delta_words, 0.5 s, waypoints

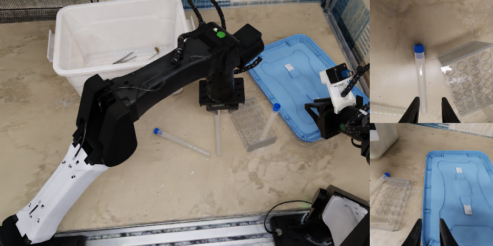R 299 596 401, -36 56 75, 90 0 43, 24. L 95 644 421, 16 99 6, 99 -15 -4, 29. Camera 714, 0 86 51, 100 0 0

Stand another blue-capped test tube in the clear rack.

R left 1 up 1 tipaway 0 open 1 L left 13 down 6 near 9 tipnear 3 tipleft 4 open 1
